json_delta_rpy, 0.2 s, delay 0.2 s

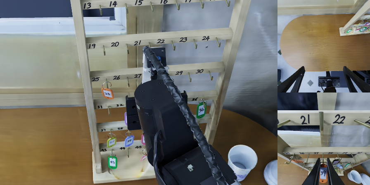R 470 -23 373, 95 10 -31, 10 -99 1, 18. L 272 278 321, 48 1 -88, 1 -100 -1, 93. Camera -4 4 949, 62 -1 -78, 0 -100 1

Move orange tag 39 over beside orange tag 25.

{"right": {"position": {"x": -0.3, "y": -0.4, "z": 5.4}, "rotation": {"roll": 0.1, "pitch": -0.6, "yaw": 0.0}, "grip": 0.15}}
